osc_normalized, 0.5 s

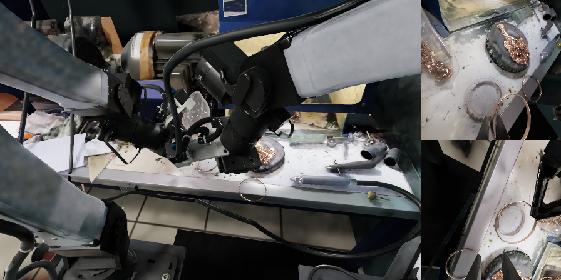R 197 54 88, 18 36 -92, 87 37 32, 20. L 250 127 63, 28 -71 -65, -58 -66 48, 6. Camera -77 -1 430, 69 18 -70, 17 -98 -9

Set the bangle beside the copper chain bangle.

[-0.010, -0.126, -0.024, 0.175, 0.120, -0.506, 0.55, 0.038, 0.142, 0.020, 0.054, 0.035, 0.141, 0.93]
